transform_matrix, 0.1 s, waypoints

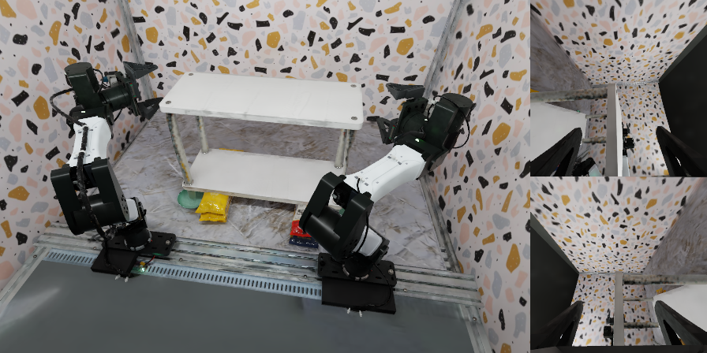R 260 -327 369, 86 51 0, 1 -1 -100, 94. L 269 274 374, 76 -65 1, -4 -3 100, 94. Camera -476 -133 770, 73 11 -68, 15 -99 0
right matrix: 0.512 0.008 0.859 0.260 -0.859 -0.014 0.512 -0.327 0.016 -1.000 -0.001 0.369; gripper: 0.094
left matrix: 0.653 -0.037 0.757 0.269 0.756 -0.030 -0.654 0.274 0.047 0.999 0.009 0.374; gripper: 0.094

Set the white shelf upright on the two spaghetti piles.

right matrix: 0.463 0.002 0.886 0.259 -0.886 -0.002 0.463 -0.338 0.003 -1.000 0.001 0.369; gripper: 0.095
left matrix: 0.587 0.001 0.810 0.270 0.810 -0.001 -0.587 0.287 0.001 1.000 -0.001 0.371; gripper: 0.095
